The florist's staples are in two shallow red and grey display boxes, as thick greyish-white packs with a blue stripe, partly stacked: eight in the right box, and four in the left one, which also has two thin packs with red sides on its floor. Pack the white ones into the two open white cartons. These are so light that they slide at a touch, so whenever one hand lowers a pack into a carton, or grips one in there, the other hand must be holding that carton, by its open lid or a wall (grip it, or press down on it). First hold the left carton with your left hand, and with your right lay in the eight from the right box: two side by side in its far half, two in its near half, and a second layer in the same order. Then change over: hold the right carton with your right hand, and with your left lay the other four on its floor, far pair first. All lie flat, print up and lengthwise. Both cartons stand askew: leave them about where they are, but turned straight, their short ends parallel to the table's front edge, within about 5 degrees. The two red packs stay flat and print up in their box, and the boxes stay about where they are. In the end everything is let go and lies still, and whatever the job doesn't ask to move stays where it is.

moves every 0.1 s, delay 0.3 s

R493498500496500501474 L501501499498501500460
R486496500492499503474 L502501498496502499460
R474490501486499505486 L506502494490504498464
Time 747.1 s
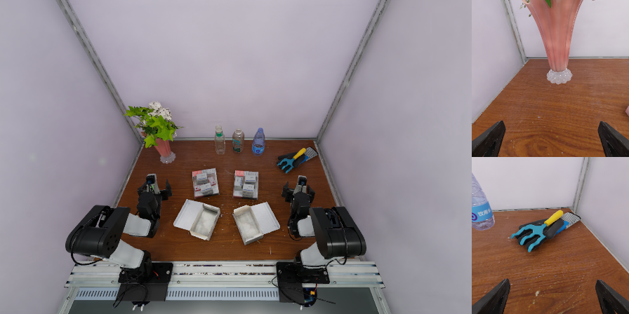C550 R576696374527524593596494474091 L406692377479518596598510520091

R466487502481499507500 L510501491486507496484
R463496498473500507500 L513505489480509495492
R464509492467501507500 L515513488475510494500
R466519487463502506500 L515522485470511494500
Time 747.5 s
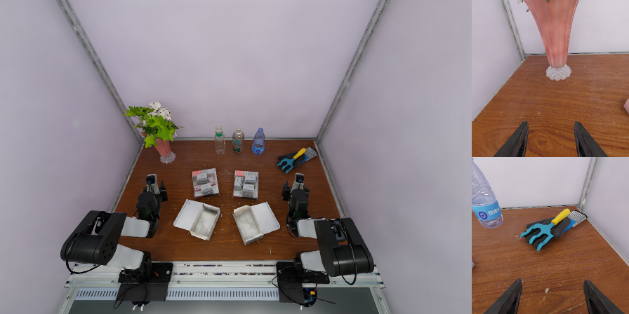C550 R568690376521530593598497479066 L407691375481523596598510517037

R467519484463502505500 L515527481468511494500
R466518484464502505500 L515527479468511494500
R465517483465502505500 L515523478470511494500
R477515483474502504500 L511517482477508495500
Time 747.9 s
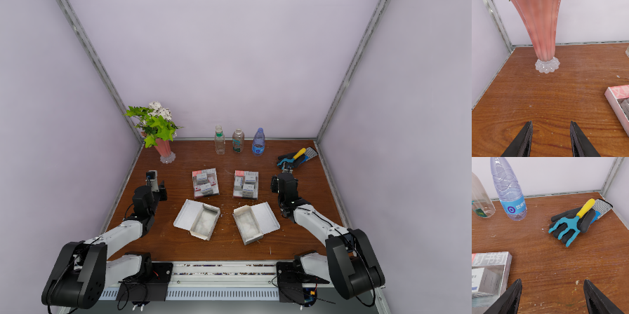C550 R555687378514552585599501484066 L411690374490538592599508507036

R475513483476501504500 L511513482479508495500
R471511484476501504500 L512509482480509495500
R469506490479500504500 L510504486484508496500
R465505491479499505500 L511503486483508496500
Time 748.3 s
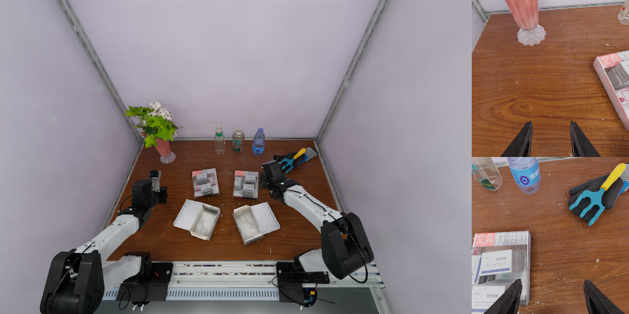C550 R543690377509575565599502483066 L414696368501562578600503496036

R465508487477500505500 L511507484480509496500
R469507489480500505500 L510506486482508496500
R466509488479499505500 L510505485482509496500
R465511486477499505500 L512506482480509495500
